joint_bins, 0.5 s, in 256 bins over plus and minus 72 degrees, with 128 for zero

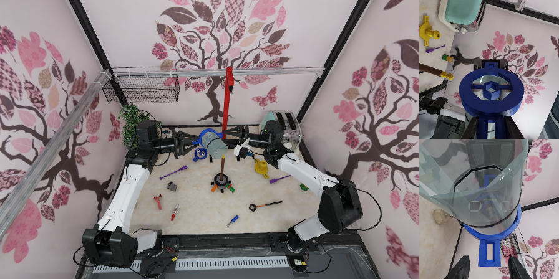R joints 24 89 66 23 -56 -71, 338 -12 359, 19 98 2, 30 -8 95, 39. L joints -8 72 72 -22 64 -85, 301 111 380, 29 -94 -17, 29 -9 95, 24. Camera -127 63 894, 65 -1 -76, -3 -100 -1

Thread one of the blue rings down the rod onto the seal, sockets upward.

132 132 132 127 131 128 116 128 128 128 128 128 128 0
